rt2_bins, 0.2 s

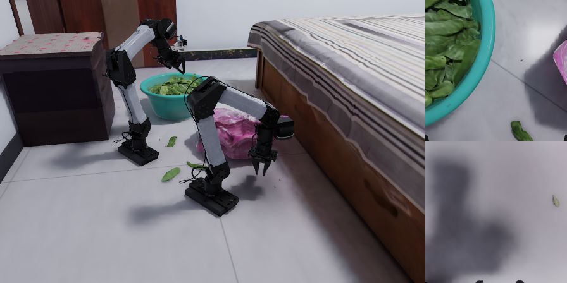R 162 -326 81, -5 0 -100, 39 -92 -2, 24. L 280 270 328, 50 0 -86, -3 -100 -2, 95. Camera -697 -878 797, 63 59 -50, 68 -73 0

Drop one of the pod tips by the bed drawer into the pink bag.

0 135 121 118 128 129 133 192 128 128 128 128 128 128 0
